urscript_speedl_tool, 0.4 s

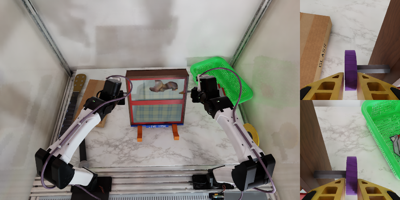R 230 735 497, -4 69 72, 100 1 5, 12. L -174 733 487, 1 69 72, 100 -1 -1, 12. Camera 986, -1 85 52, 100 1 0

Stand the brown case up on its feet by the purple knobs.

speedl(in_tool([-0.056, -0.001, -0.048, 0.00, 0.00, 0.00]), a=5) # right
rq_move(255) # right
speedl(in_tool([-0.056, 0.000, -0.049, 0.00, 0.01, 0.00]), a=5) # left
rq_move(255) # left
